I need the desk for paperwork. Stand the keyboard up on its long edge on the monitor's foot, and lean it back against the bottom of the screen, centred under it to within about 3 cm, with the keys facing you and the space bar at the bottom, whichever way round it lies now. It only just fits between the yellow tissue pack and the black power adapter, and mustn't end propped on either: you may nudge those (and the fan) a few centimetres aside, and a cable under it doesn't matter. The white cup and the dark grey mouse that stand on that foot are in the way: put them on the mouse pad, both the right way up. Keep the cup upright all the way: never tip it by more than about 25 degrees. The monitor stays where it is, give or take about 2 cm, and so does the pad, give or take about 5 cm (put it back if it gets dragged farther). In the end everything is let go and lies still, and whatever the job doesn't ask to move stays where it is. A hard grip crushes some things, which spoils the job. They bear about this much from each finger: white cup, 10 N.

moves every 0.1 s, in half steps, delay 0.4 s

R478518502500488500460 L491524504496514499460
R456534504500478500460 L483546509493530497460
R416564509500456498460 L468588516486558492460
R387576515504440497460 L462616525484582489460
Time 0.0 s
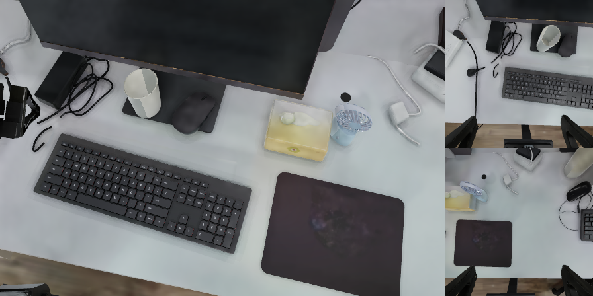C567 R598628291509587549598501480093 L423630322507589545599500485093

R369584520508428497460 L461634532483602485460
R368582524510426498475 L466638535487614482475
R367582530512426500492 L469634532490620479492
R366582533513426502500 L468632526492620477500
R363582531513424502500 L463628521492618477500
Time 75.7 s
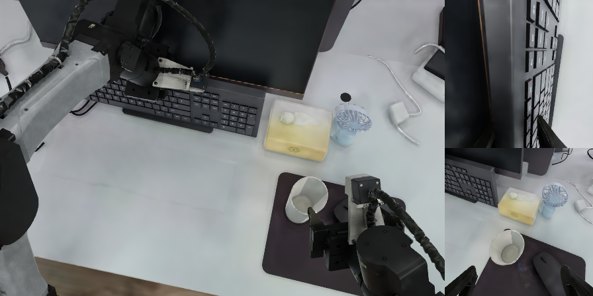C567 R546663297487558580599499516092 L472677364525590535480540411042

L487428482513498504508
L482420467511498502508
L469428428505498503511
L454450394495498507507
L415478381482498511509
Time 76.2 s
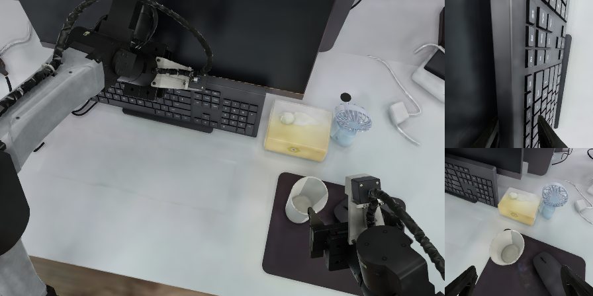C567 R546663297487558580599499516092 L472674364527587541480547414044

L386490387474498513505
L352502401468498514506
L333510407462500513500
L336514406459506511500
L348514400457510510500
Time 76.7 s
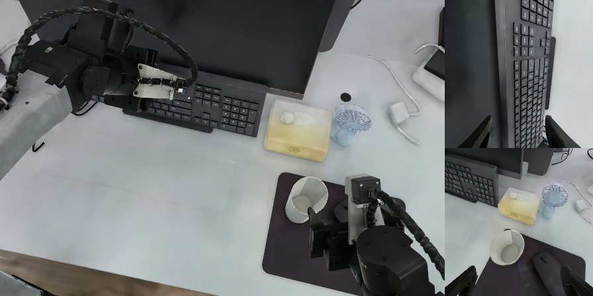C567 R546663297487558580599499516092 L466660352528584546481552417060

L375510403461514507500
L398500411464514504500
L434492427474516501505
L456492437476514500505
L480498449479512498500
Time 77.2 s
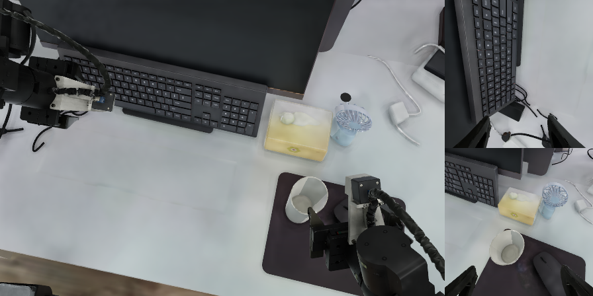C567 R546663297487558580599499516092 L433661342520592535484538409064

L496500456481508495500
L503502463483506495500
L504502467483504495500
L502502469485502497500
L501502471485502497500
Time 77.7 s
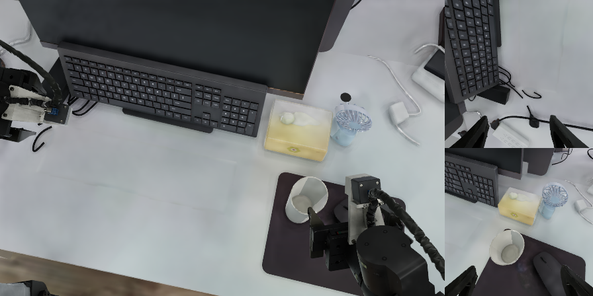C567 R546663297487558580599499516092 L419660336518594528479531407069

L501502473485500497500
L502502477487500496500
L503502481491500498500
L503502485494500499500
L501500492
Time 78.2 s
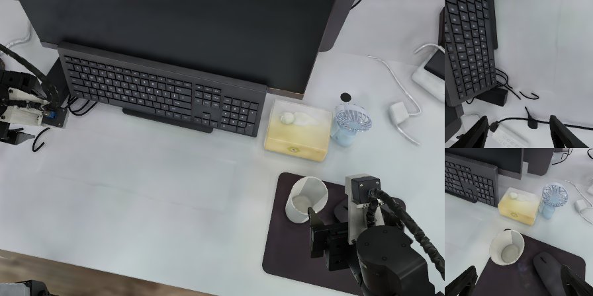C567 R546663297487558580599499516092 L420660334519595525477529407069

hold
hold
hold
hold
hold
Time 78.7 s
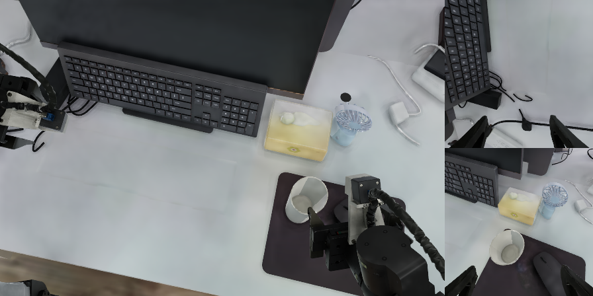C567 R546663297487558580599499516092 L420660331521596520477524406069

hold
hold
hold
hold
hold
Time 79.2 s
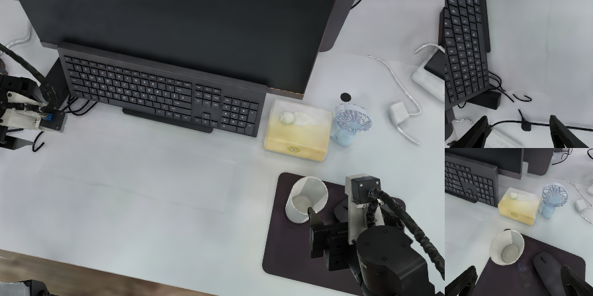C567 R546663297487558580599499516092 L420660331521596519477524406069

hold
hold
hold
hold
hold
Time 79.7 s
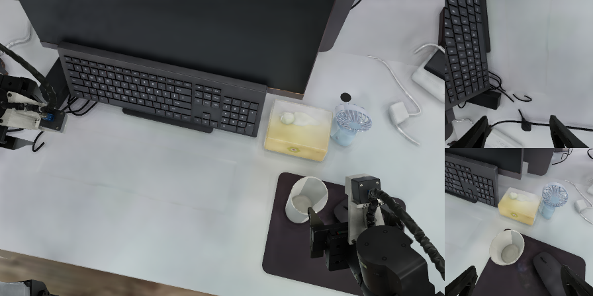C567 R546663297487558580599499516092 L420660331521596519477524406069

done
